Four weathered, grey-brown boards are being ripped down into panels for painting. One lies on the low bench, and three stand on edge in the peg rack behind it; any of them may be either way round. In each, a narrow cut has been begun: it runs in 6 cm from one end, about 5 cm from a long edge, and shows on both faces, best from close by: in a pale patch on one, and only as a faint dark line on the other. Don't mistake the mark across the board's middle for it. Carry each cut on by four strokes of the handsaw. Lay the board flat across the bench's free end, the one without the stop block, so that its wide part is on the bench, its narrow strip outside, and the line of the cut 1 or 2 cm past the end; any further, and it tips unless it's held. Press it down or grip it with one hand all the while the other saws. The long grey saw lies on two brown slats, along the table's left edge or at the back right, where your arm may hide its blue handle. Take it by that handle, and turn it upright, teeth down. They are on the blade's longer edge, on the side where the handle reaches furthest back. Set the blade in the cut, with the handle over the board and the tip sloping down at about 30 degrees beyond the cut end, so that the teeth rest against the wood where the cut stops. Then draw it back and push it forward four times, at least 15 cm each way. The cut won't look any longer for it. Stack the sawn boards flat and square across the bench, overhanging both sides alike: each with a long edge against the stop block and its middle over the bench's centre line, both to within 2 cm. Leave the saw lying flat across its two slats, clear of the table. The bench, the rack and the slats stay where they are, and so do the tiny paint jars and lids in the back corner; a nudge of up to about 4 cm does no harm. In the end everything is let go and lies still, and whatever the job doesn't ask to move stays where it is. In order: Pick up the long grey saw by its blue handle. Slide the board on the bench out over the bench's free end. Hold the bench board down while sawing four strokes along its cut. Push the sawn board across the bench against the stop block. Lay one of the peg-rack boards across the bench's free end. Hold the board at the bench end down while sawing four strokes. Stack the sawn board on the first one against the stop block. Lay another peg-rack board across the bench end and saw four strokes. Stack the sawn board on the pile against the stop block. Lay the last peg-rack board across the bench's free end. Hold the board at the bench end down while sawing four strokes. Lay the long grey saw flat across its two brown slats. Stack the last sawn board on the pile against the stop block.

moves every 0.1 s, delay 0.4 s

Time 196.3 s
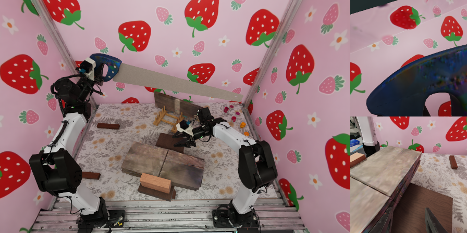C549 R497666355406530484484502599046 L418587406542458580585550482027

R541514555506518509500
R537512554506517508500
R535509552507516508500
R534506550507516507496
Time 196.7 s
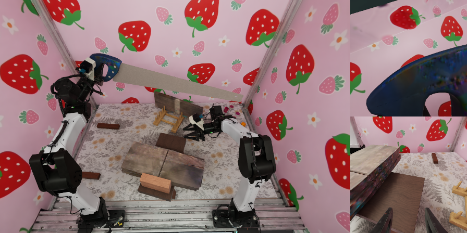C549 R511670369403524498499503600046 L418587406542458580585550482027

R534505548507516506500
R535504549507516506500
R537504549507517506500
R540505553507518506500
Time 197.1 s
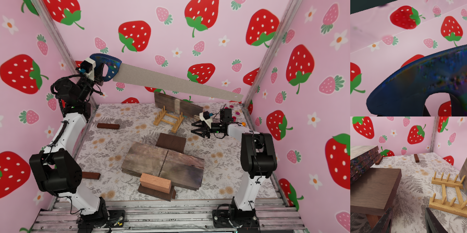C549 R522676381402515515515504599046 L418587406542458580585550482027

R543506556507520506500
R542507559508518505500
R540504562509516504500
R535501562510511502500
